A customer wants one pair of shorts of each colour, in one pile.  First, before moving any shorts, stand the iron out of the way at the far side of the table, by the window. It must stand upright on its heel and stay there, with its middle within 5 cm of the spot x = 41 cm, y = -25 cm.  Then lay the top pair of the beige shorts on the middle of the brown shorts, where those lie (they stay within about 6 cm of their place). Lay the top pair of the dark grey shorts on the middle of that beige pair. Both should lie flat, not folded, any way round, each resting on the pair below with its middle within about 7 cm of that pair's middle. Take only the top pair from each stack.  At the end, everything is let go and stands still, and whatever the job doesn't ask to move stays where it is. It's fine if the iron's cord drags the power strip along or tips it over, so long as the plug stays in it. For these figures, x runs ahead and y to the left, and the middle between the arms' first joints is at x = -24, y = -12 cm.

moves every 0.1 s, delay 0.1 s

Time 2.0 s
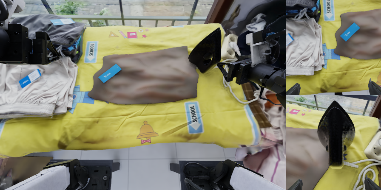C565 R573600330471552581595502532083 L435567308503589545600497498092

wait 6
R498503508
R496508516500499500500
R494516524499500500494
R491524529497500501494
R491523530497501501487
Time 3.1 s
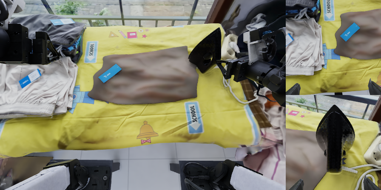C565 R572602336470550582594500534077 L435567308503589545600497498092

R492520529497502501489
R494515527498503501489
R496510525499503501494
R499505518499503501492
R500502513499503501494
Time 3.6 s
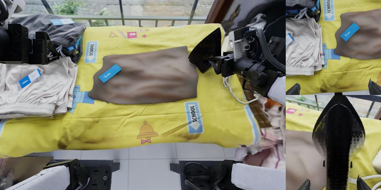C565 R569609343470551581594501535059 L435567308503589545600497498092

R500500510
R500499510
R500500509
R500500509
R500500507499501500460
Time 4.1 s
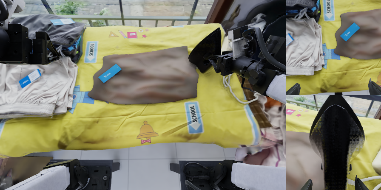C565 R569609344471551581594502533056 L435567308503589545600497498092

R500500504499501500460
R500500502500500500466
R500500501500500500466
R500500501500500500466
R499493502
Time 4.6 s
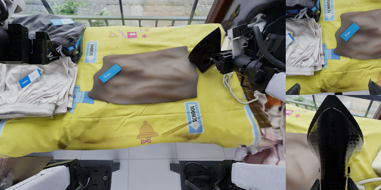C565 R569609345471551581595502533035 L435567308503589545600497498092

R498487503
R498478504
R497470505
R497465505503499500490
R496460506505499500490
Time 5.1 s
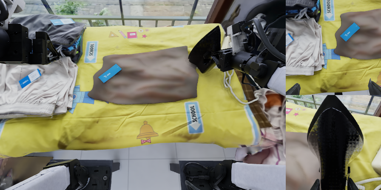C565 R569607346473557578595503531035 L435567308503589545600497498092

R497462506508498500490
R497464506509498500490
R497464506510497500490
R497464506510497500490
R497464506511497500490
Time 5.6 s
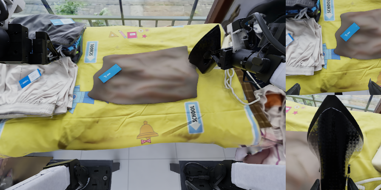C565 R568607346473559576595504530035 L435567308503589545600497498092

R497464506511497500490
R497465505510497500490
R497467505510497500490
R497471504509497500490
R497480502506497500490
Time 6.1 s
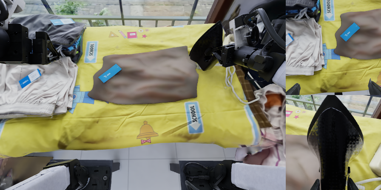C565 R568601347473555579595503531035 L435567308503589545600497498092

R498491501503498500490
hold
R501504500
R502504500
R501504499
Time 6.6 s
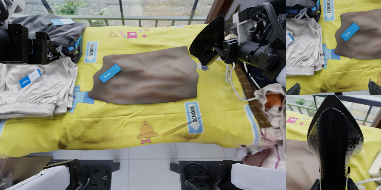C565 R567597347471552580594502533035 L435567308503589545600497498092

R501504499
R501504499
R501504499
R500504499
R500504499
R501504499
R494504511
R486504524
R481505535499502500490
R477505542
R479504542498503501490
R482503544499505501490
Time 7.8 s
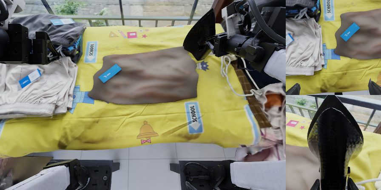C565 R559599358469552580594501535035 L435567308503589545600497498092

R483501545499505500490
R483501546499506500490
R489501532499505500490
R489503531499505500490
R487504535499505500490
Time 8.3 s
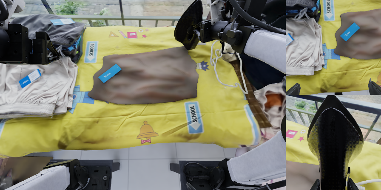C565 R552598371470551580594502534035 L435567308503589545600497498092

R484505542499505499490
R482510540498505499490
R483512535499504500490
R487513530499505500490
R494510522499505499490
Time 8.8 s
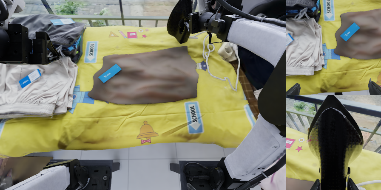C565 R544602385470552580594502534035 L435567308503589545600497498092

R497510518500505499490
R499509515500505499490
R499510514501505499490
R498510513501504499490
R497509512501504499490
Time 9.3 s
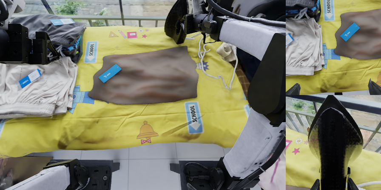C565 R543606388471553580595503532035 L435567308503589545600497498092

R498506510500503499490
R498507510500504499490
R499507510501504499490
R499511509500503499490
R499511508500503498490
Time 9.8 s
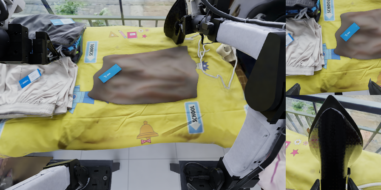C565 R542607390471552581595502532035 L435567308503589545600497498092

R499510506499503498490
R500510506499503498490
R500510506499503498490
R500510506499503498490
R500510506499503498490
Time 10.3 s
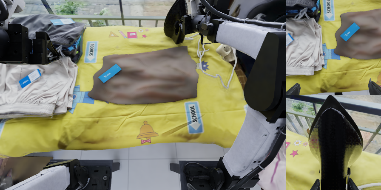C565 R542607390471551581595502532035 L435567308503589545600497498092

R500510504498503498490
R501510502498503499490
R502509500498502499490
R502509499
R502509499
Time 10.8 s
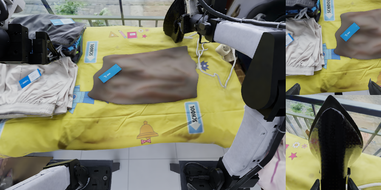C565 R541607391472551582595502531035 L435567308503589545600497498092

R502509499
R502509499
R502508499
R502508499
R502508499
R501508499
R501507499
R502507498
R502507498
R501507498
R501507498
R501507498
R501507498
R501507498
R501506499
R501506498
R501506499
R501506499
R501506499
R501506499
R501506499
R501505499
R501506499499500499540
R501505499499500499540
R500505498498500500533
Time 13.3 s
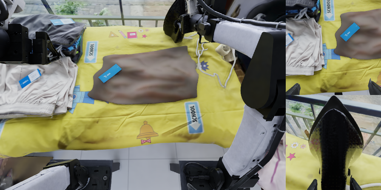C565 R543610392476552582596498529073 L435567308503589545600497498092

R496494497500499504500
R495489497501499505500
R495489497500499505500
R495488498501499504500
R496487499501499504500 L500501500
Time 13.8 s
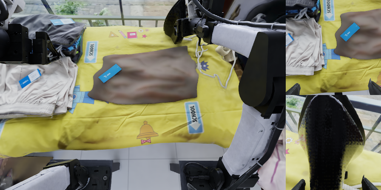C565 R543612392476554581596499529075 L435567308503589545600497498092

R496487499502499503500 L500502500
R500483491502499502506 L496512500499500504495
R503478483502499501506 L492521500499499508495
R509472473502499500512 L486537497498499515488
R514470466502500500509 L482545494498499521490
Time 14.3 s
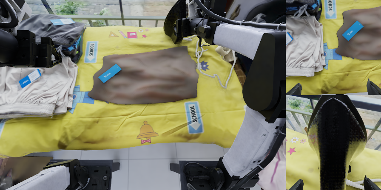C565 R542608387473553581595501530085 L434575310499590543600502499083

R520472459501498500507 L477552492497499524485
R529475454501497499500 L474555492496498527489
R536478450501495498500 L472556491495498528485
R537479446501493498500 L472554491495498529490
R536479445501491497500 L473545491496498526489
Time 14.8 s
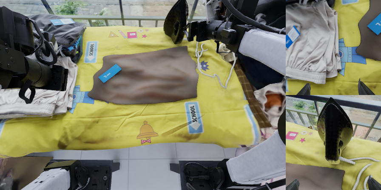C565 R553597366471553580595504532092 L426602309472588538595531500059

R535478444502489497500 L476536492496499523493
R533478445502488497500 L483517494497499516500
R532479444503487497500 L490505495498500511500
R531479445504486497500 L494498499499500507500
R530479445504486497500 L497498500500501505500
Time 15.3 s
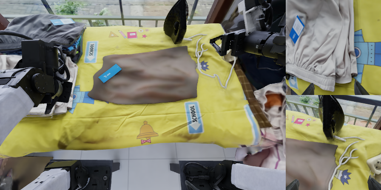C565 R569588341465556575592506538092 L421611307456583535588547500053

R529477446505485496500 L498498500500501503500
R530472450508485495500
R529466461512485493500
R526466469514486492500
R517475485514488492500
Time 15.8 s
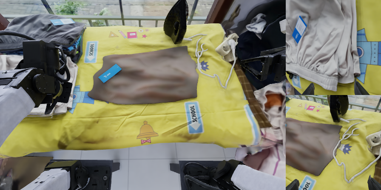C565 R581582317456558568588513546092 L420611307454582535587549499053

R511485499512491492500
R506494505508493495500
R505497505505496497500
R506498505503497499500
R507498504502498499500
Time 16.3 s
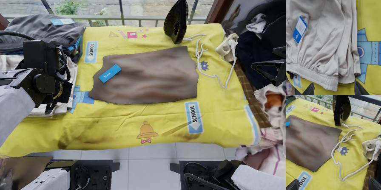C565 R582578316454555570585503553092 L420611307454582535587549499053

R506499503
R503499502
hold
hold
hold
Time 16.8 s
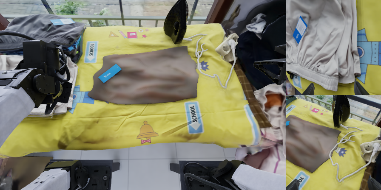C565 R583578317453554570584502554092 L420611307454582535587549499053

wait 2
L496507504
L492514507
L486525509
L482535509495499499500
L482539509494500499500
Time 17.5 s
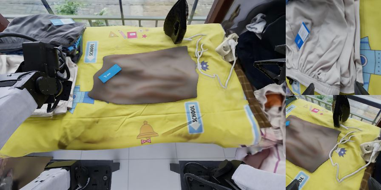C565 R583578317453554570584502554092 L417615311453579539586550502053

L483538509494500499500
L485534507495501498500
L486532505495501498500
L489527503495501498500
L491524502495501498500
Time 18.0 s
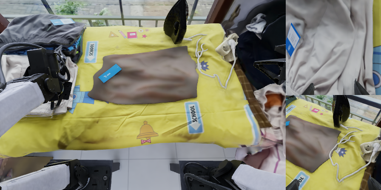C565 R583578317453554570584502554092 L411626316453580538586551501053

L494517499496501498500
L496513497497500498500
L498510497497500498460
L498509497497500498460
L499509496497500498468
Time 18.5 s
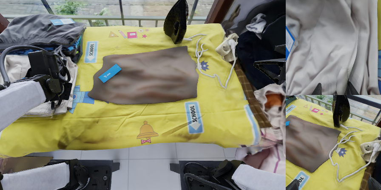C565 R583578317453554570584502554092 L411628317455580539587550498015

L494508495497498500486
L494508495497496499490
L496507495497497499491
L496504496498497500491
L500497496499497497491
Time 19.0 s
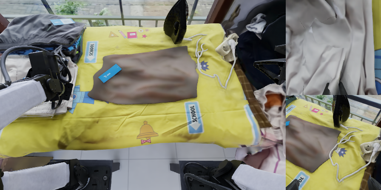C565 R583578317453554570584502554092 L410629317455581538587549497010

L504490496499498494491
L509480498500498491491
L515471501502499489491
L518466507505500488491
L519463514509501488491
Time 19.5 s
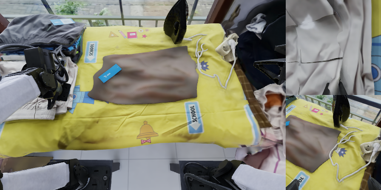C565 R583578317453554570584502554092 L412627311462589526592540496010

L516468518511502492491
L513472519511502495491
L510476518510502497491
L509477517510503498491
L508478517510503498491
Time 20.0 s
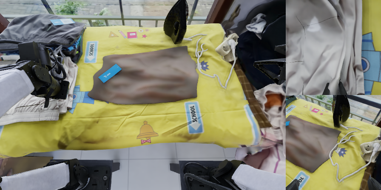C565 R583578317453554570584502554092 L414625312467591526594535499010

L508478516510503499491
L506480515508503499491
L505486511506503499491
L505493507503503499491
L505498503
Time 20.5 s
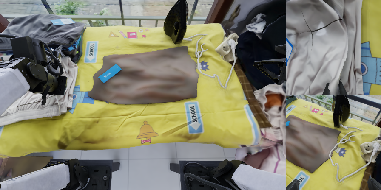C565 R583578317453554570584502554092 L414619315467589533594534501010

L504499503
L503499502
L502499502
hold
hold
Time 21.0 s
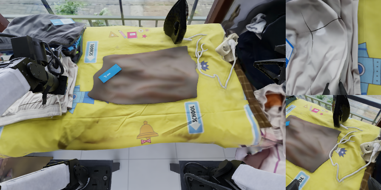C565 R583578317453554570584502554092 L415619315469589534594533500010

hold
hold
hold
hold
hold
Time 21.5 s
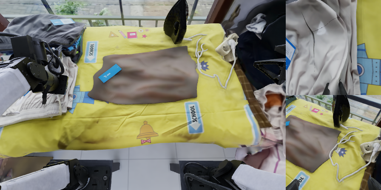C565 R583578317453554570584502554092 L416619316469589535594533499010

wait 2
L511501500500499499491
L523501502
L540501503500499496491
L548501502500497494491
L552500504501495493491
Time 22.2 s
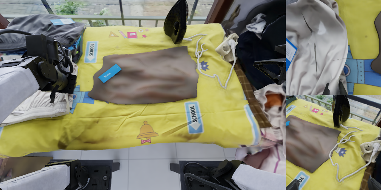C565 R583578317453554570584502554092 L428619317474590536595530494010

L552501504501494493491
L552503504501493492491
L551507503499492492491
L551509503498492493491
L551509503498492493491
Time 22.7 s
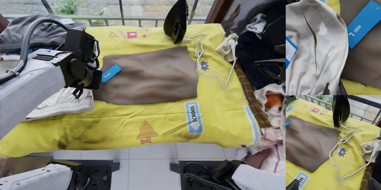C565 R583578317453554570584502554092 L452617320483591539598521493010

L551509504498492494491
L550509504498492494491
L551510504498493494491
L551510504498493494491
L552511506498493494491
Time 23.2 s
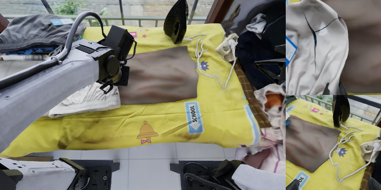C565 R583578317453554570584502554092 L476617323492592539599512494010

L554511508498493494491
L555512510498494494491
L555513510497494494491
L556514511497495494491
L556515511497495494491
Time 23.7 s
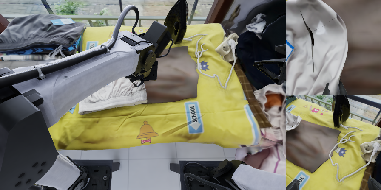C565 R583578317453554570584502554092 L501617328500592540600502495010

L557515512498495494491
L557516511497496494491
L551519510497496496491
L545522510497496497491
L535526508497496499491
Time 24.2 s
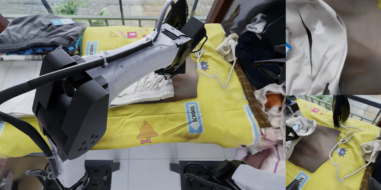C565 R583578317453554570584502554092 L526618334509591541600492496010

L528529507497496501491
L520529504497496502491
L516529504497497503491
L507524502497497503491
L501520501498497503491
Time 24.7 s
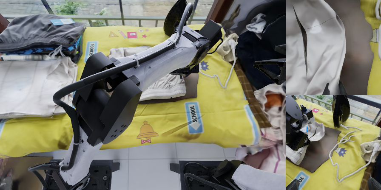C565 R583578317453554570584502554092 L536623337510591540599490497010

L497517500498497503491
L497517500498498504491
L497517500498498504491
L496518500498498504491
L496517499498498504491
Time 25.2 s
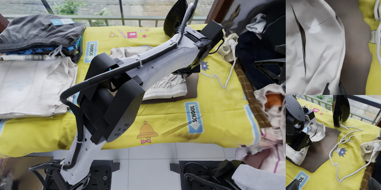C565 R583578317453554570584502554092 L537624337510591540599490498010

L494514499499499503491
L494511500499499503491
L493508500499499503491
L493508500499499503491
L493507500500500503491
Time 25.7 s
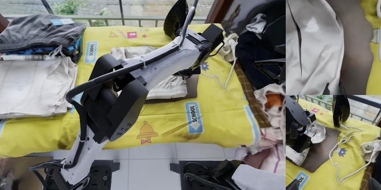C565 R584578317453554570584502554092 L538626337509591539600490499010

L493506500
L494504500
L497500500
hold
hold
